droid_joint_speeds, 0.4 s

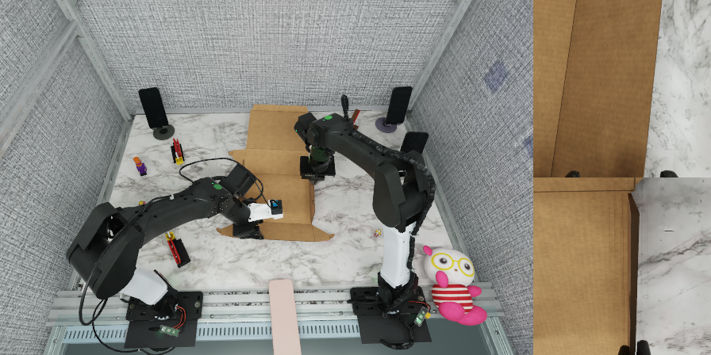R joints 27 115 96 -71 -1 32, 341 -128 88, 0 0 -100, -8 -100 0, 3. L joints -42 87 53 -37 25 41, 189 44 79, -5 -51 -86, -100 -3 8, 45. Camera -144 30 856, 55 -1 -84, -2 -100 0

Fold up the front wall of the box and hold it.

[0.00, 0.00, 0.00, 0.00, 0.00, 0.00, 1.00, -0.02, -0.02, -0.12, 0.15, 0.03, 0.11, 0.53]
